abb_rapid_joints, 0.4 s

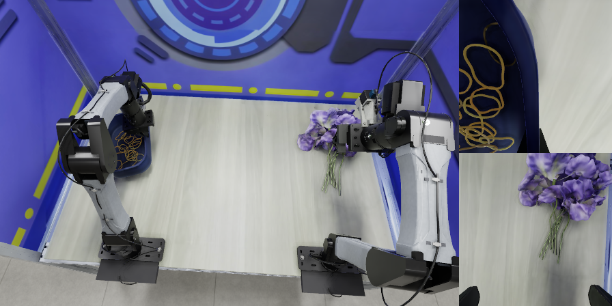R joints -4 71 89 -81 -6 -6, 258 -314 290, 46 6 -89, 6 -100 -3, 92. L joints 4 114 94 -70 3 -12, 379 324 93, 0 -6 -100, 26 -96 6, 5. Camera -130 -8 873, 50 3 -87, 5 -100 0
T_ROB_R: MoveAbsJ [-4.4,71.1,89.1,-81.0,-5.5,-6.4], vmax, fine, tool0;
T_ROB_R: g_MoveTo 92.2;
T_ROB_L: MoveAbsJ [3.6,114.4,94.3,-70.2,3.4,-11.5], vmax, fine, tool0;
T_ROB_L: g_MoveTo 5.0;

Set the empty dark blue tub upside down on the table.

T_ROB_R: MoveAbsJ [7.4,63.5,81.3,-75.6,-4.4,4.5], vmax, fine, tool0;
T_ROB_L: MoveAbsJ [-1.3,104.4,88.6,-66.5,15.1,-22.4], vmax, fine, tool0;
T_ROB_L: g_MoveTo 0.0;
